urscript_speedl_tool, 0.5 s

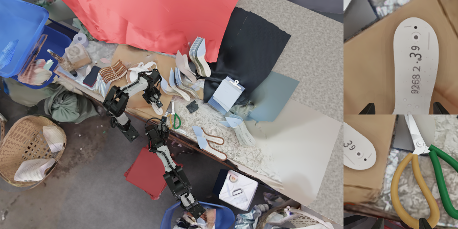R -52 1296 233, 20 72 66, 96 -2 -28, 34. L -116 1295 401, 19 95 -25, -80 0 -60, 57. Camera 1344, 0 97 23, 100 0 0

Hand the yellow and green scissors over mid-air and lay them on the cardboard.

speedl(in_tool([0.005, -0.005, 0.031, 0.00, 0.05, 0.02]), a=5) # right
rq_move(168) # right
speedl(in_tool([0.027, -0.013, -0.022, 0.06, -0.09, -0.72]), a=5) # left
rq_move(98) # left
